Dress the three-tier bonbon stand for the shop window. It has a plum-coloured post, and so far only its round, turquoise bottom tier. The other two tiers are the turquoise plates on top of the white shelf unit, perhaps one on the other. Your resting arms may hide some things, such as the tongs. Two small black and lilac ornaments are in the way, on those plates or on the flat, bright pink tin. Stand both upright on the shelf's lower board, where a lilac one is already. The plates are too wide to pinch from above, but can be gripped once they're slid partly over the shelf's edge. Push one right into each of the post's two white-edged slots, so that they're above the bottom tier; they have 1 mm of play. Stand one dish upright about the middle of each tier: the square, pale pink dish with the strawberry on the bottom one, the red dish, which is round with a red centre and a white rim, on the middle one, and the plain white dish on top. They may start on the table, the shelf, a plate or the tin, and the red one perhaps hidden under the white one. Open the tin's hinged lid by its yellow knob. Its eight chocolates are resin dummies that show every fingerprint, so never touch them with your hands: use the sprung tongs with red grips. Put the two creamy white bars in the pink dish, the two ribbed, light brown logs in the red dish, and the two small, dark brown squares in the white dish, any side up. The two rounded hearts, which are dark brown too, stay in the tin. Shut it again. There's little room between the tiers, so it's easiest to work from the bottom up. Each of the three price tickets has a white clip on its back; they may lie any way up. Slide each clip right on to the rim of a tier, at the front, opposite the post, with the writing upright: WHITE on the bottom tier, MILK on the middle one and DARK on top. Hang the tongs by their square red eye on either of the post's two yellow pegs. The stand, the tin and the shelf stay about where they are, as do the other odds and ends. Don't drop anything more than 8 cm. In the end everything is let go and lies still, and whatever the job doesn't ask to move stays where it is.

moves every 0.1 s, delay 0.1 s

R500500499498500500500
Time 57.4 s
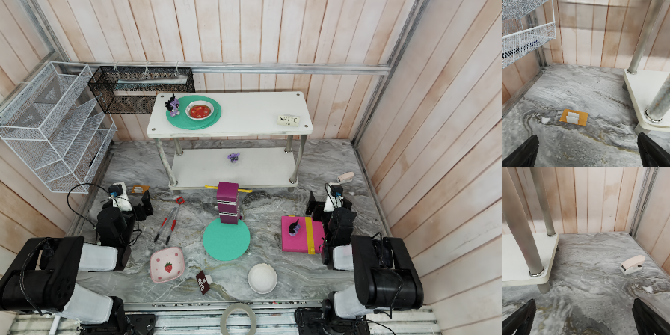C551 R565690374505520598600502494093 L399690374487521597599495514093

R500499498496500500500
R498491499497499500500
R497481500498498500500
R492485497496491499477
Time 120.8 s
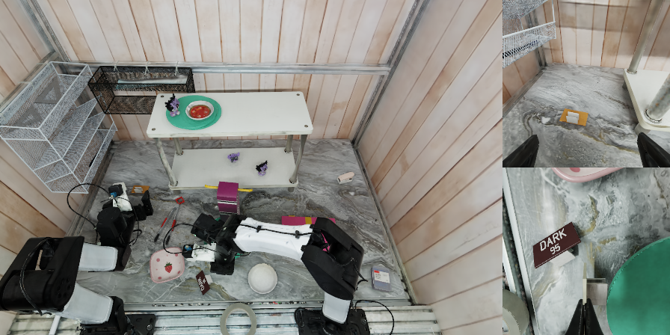C551 R476707317478597499505503600002 L399690374487521597599495514093

R501500502
R500500499
R499500496500499500499
R498500494500498499499
R498497495
R498495496
R499495498
R498494499
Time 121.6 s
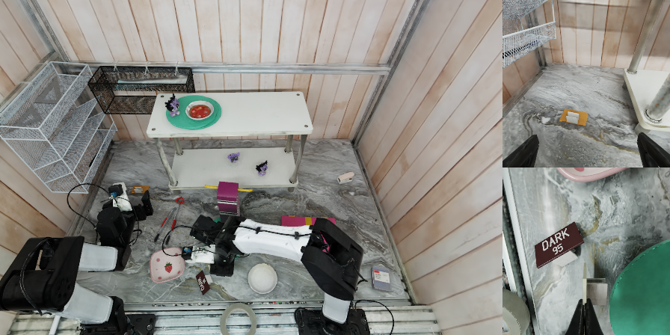C551 R476707316478598499504502600002 L399690374487521597599495514093

R498494499
R497494499
R497494499
R497494499
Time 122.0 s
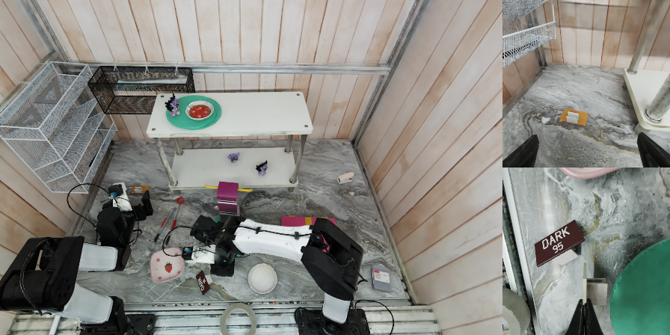C551 R476707316479598499504502600002 L399690374487521597599495514093

R497495499
R498497499
hold
hold
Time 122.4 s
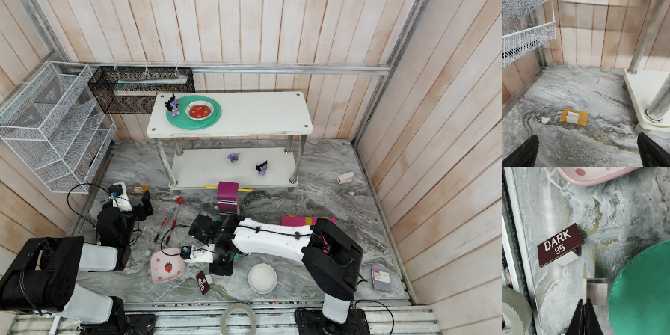C551 R475706316478598499503502600002 L399690374487521597599495514093

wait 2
R500502500
R500503501
R500503501
R500502501
R500502501
R500502501
R500502501
R500502501
R500502501
R500502501
R500502500
R500502499
R501502499
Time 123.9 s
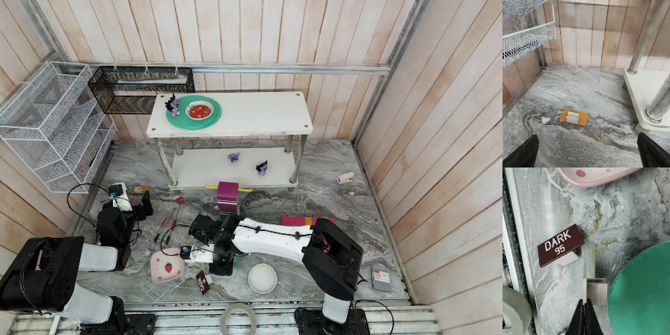C551 R475706317478598499503502600002 L399690374487521597599495514093

R501502499
R501503499
R501503499
R502502499
R502503499
R502502499
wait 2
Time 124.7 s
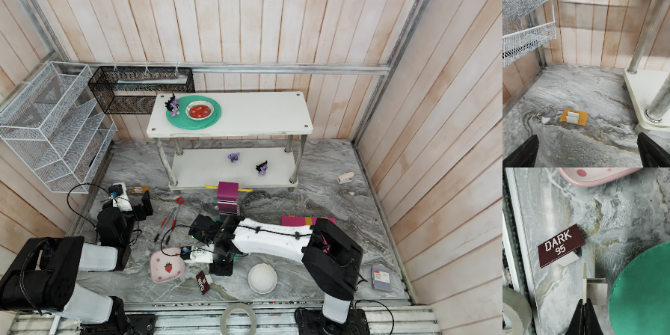C551 R475706316478598499503502600002 L399690374487521597599495514093

hold
R501501502500501500499
R502500504
R503500507500502500499
R503499509501503500499
R503499509501503500499
R503499508
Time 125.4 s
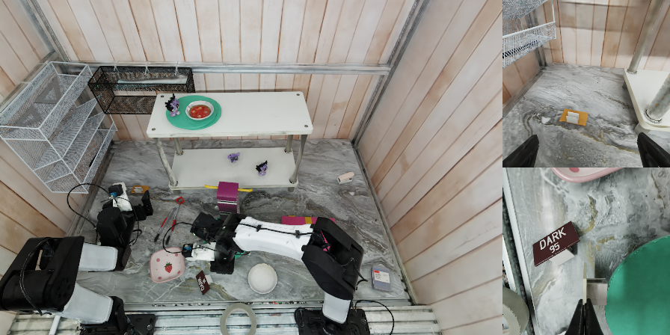C551 R476706318478598499505502600002 L399690374487521597599495514093

R504499509501503500499
R500500500500500500499
hold
R501499500
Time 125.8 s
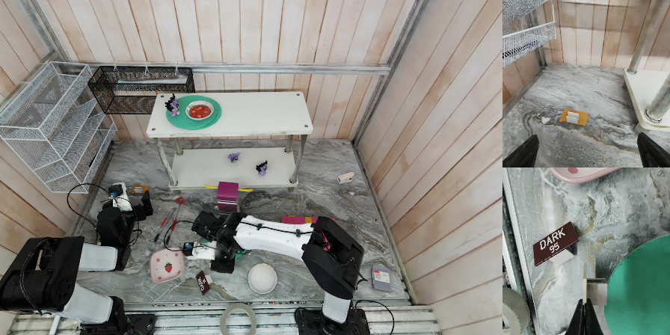C551 R476706318477597497505504600002 L399690374487521597599495514093

R501498502
R501498502
R501498502
R501497502
R501497502
R501497502
R502497503501501500499
R503497505
R503497507501502500499
R504497507
R505497509501503500499
R505497511501504500499
R506497513501504500499
R507497515502505499499
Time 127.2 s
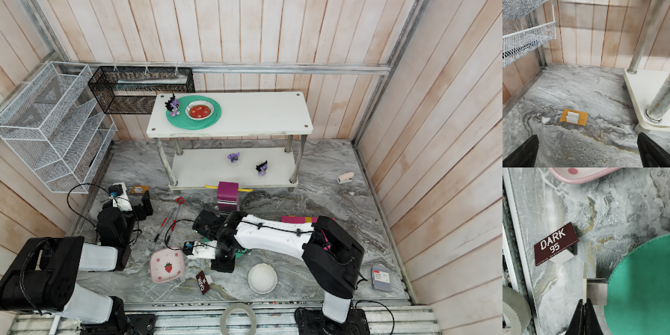C551 R476706318476597496506506600002 L399690374487521597599495514093

R508497516502505499499
R509498516502505499499
R505498511502504499499
R503498506
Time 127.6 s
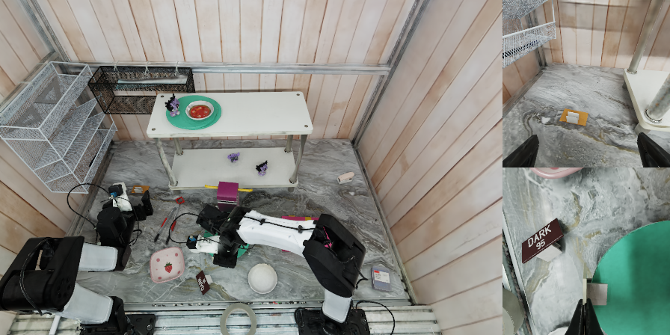C551 R478706322477597498511505599002 L399690374487521597599495514093

R502498504
R502498503
R501497503
R501497503
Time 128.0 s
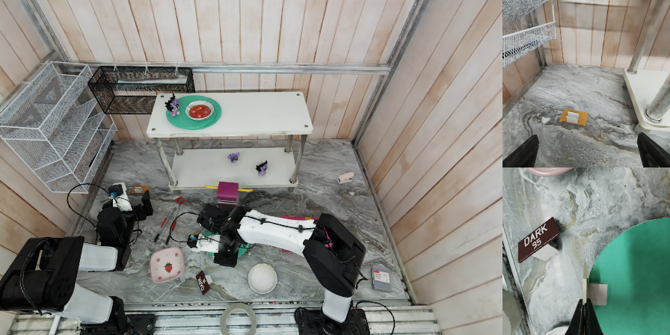C551 R478706323477597498511504599002 L399690374487521597599495514093

R501497503
R500497502
R500497502
R500497502
R499497502
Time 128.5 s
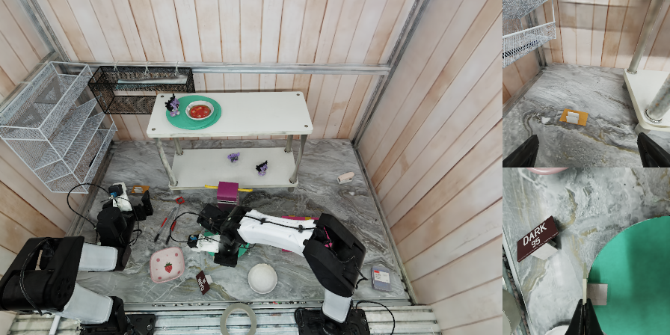C551 R479706323478598499511504599002 L399690374487521597599495514093

R499498502
R498498502
R498498502
R498498502
R498498502
R498498502
R498498502
R498498502
R498498502
R498498502
R498498501
R498498501
R498498501
R498498501
R499498501
R499499501500500501516 L500498499498500500500
R499499501500500501516 L500497498496500499500
